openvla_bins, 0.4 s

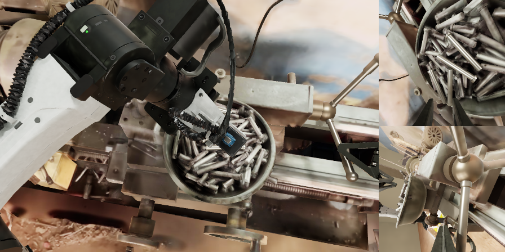R 290 43 566, -84 -31 44, 44 10 89, 0. L 24 -27 494, 44 20 88, -63 76 14, 24. Camera 713, -1 -39 -92

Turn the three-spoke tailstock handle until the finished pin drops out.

128 140 158 105 122 124 0 128 128 128 128 128 128 64
